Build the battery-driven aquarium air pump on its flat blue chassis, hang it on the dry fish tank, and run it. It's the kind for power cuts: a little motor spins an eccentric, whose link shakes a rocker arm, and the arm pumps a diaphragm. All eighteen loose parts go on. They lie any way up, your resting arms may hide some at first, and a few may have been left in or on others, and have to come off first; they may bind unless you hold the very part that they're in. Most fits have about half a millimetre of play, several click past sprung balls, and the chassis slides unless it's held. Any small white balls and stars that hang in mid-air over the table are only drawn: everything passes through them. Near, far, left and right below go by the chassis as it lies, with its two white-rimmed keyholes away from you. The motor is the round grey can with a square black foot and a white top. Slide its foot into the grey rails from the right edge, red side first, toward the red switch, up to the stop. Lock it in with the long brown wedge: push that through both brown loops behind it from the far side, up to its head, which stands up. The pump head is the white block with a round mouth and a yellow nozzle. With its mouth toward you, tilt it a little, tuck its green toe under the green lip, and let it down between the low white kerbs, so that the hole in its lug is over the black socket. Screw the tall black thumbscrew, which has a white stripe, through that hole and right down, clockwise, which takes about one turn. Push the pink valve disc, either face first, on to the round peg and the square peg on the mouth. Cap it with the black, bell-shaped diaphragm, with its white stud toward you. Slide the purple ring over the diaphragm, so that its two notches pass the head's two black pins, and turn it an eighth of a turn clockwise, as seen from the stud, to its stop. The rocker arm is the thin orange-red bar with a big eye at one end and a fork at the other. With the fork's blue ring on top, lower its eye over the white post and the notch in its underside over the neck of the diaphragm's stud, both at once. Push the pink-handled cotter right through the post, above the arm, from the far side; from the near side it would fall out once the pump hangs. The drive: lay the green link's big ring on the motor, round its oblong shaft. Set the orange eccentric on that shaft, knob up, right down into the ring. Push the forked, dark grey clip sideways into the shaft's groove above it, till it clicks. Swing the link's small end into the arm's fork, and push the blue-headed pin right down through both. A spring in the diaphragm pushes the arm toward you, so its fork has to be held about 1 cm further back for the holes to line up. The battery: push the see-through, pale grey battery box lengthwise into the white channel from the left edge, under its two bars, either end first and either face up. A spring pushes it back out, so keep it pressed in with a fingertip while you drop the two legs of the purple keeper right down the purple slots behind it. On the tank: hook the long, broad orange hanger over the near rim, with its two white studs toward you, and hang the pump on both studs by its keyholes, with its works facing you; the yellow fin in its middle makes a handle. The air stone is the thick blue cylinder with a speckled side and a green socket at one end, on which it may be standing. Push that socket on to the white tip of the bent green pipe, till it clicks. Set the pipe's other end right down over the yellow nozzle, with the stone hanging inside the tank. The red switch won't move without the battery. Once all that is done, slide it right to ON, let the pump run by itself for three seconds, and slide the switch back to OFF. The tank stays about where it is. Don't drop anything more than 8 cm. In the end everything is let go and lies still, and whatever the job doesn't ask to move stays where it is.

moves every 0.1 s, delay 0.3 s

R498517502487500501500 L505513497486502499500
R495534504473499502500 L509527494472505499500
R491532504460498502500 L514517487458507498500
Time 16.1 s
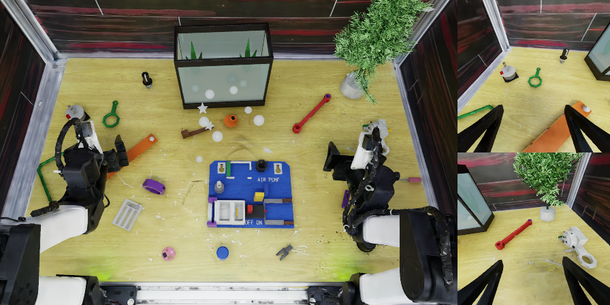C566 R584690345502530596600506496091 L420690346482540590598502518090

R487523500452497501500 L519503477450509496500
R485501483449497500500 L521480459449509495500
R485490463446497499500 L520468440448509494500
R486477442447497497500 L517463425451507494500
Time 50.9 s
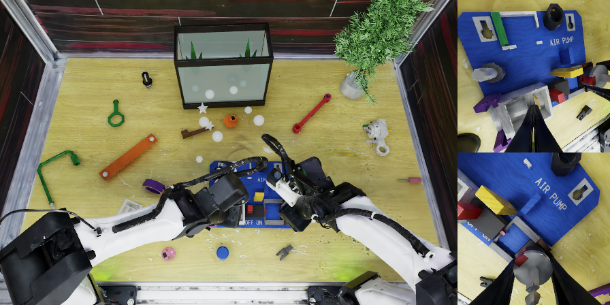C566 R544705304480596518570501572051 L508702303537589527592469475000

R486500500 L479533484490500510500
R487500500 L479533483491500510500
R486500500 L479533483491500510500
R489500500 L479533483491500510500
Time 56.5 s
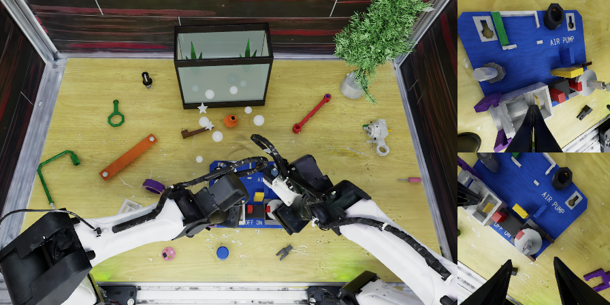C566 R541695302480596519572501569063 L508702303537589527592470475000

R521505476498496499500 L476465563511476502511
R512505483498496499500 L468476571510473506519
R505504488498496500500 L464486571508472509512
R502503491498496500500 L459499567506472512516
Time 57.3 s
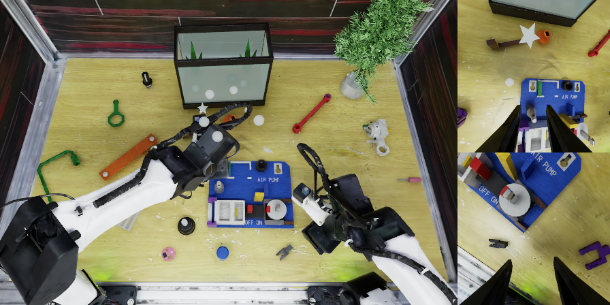C566 R557695291481596521573500569063 L494687332515586548597479508038

R500501496 L459524541499481512500
R500500497 L470526527498487510500
L480525518497491508500
L488516510498495505500
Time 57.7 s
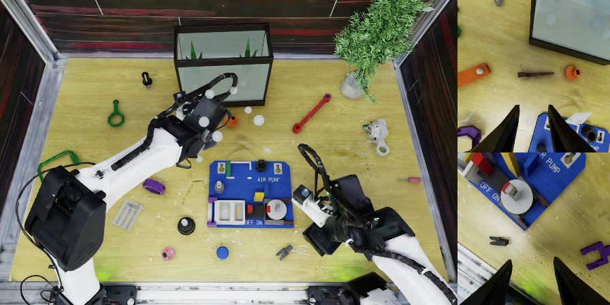C566 R557696290480596519571501570063 L481691351492586551595491531041

L493507506500497503500
L494502505501497502500
L494501506501497502500
L494501505501497502500
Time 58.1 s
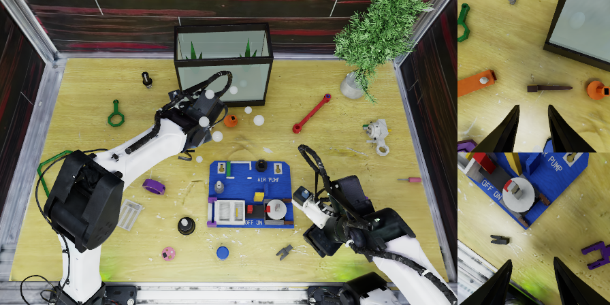C566 R557696290480596518571501571063 L476698355482587547592498538041

L495501505
L495502504
L496503502
L498503501
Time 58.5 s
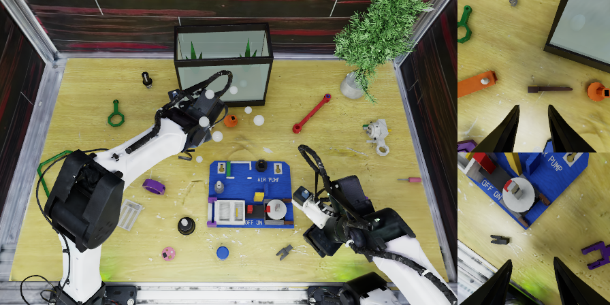C566 R557696290480596518571501571063 L476698356481586547592499539041

hold
hold
hold
hold
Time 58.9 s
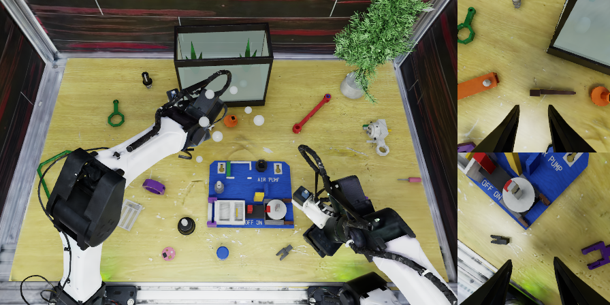C566 R557696290480596518571501571063 L474698356479586547591500541041

L499508503
L498515506501501499500
L498517507
L497518507
L498518506
L499517505
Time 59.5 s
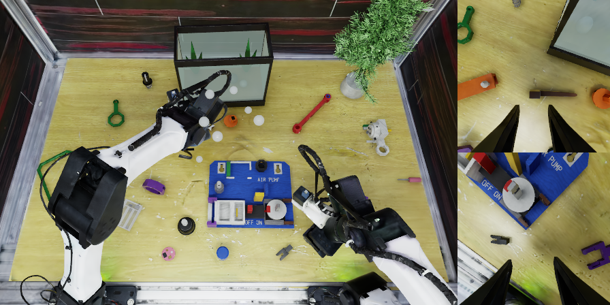C566 R557696290480596518571501571063 L474700357479586547591500541041

L499516503
L499515502
L499514502
L499514502
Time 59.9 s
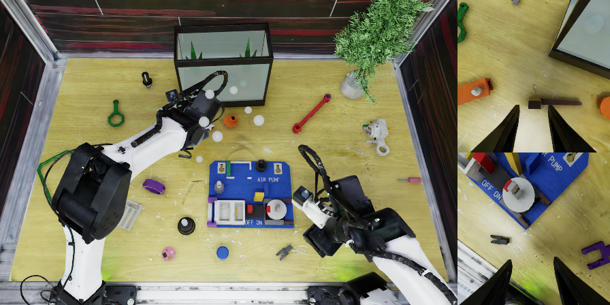C566 R557696290480596518571501571063 L473704360479585548591499542041

L499514502
L500512500
L501509499
L502507498
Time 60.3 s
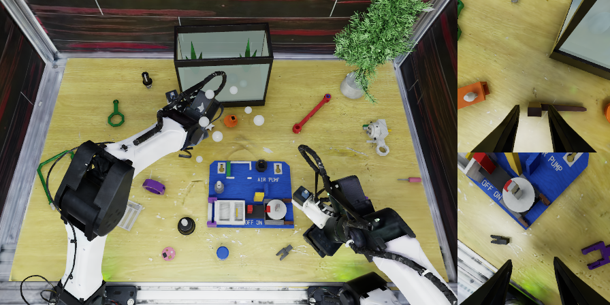C566 R557696290480596518571501571063 L472706361479585548591499542041

L501507498
L501507498
L501507497
L501506497
